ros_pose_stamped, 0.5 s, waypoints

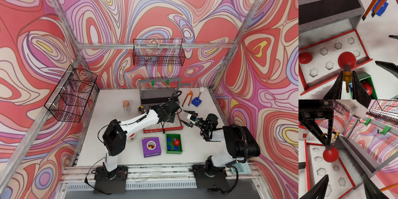R 321 -174 155, 56 83 -7, 74 -46 48, 64. L 306 -66 171, 49 -28 -82, -34 -93 12, 19. Camera -140 69 891, 64 -1 -77, -2 -100 -1
right_pose: {position: {x: 0.3214, y: -0.1743, z: 0.1549}, orientation: {x: -0.538, y: -0.493, z: -0.664, w: 0.161}}
right_gripper: {position: 0.0644}
left_pose: {position: {x: 0.3055, y: -0.0657, z: 0.1712}, orientation: {x: 0.944, y: -0.147, z: 0.277, w: 0.105}}
left_gripper: {position: 0.0195}

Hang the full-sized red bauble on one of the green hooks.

right_pose: {position: {x: 0.3105, y: -0.1576, z: 0.1565}, orientation: {x: -0.528, y: -0.510, z: -0.664, w: 0.144}}
right_gripper: {position: 0.0655}
left_pose: {position: {x: 0.3086, y: -0.0908, z: 0.1861}, orientation: {x: 0.923, y: -0.255, z: 0.252, w: 0.142}}
left_gripper: {position: 0.0175}
